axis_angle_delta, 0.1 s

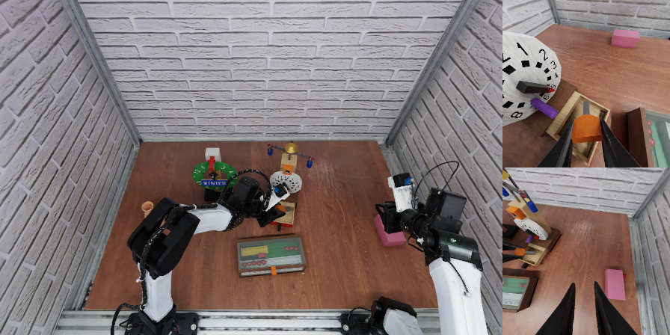R 270 -322 240, 76 16 -63, 20 -98 0, 26. L 345 -45 88, 29 -79 -54, -94 -35 1, 34. Camera -108 50 896, 62 0 -79, 0 -100 0

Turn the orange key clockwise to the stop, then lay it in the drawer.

right position: 0.0 0.0 0.0; gripper: 2.6
left position: 0.1 0.0 -0.5; rotation: 0.20 -0.62 -0.76 2.3; gripper: 2.9
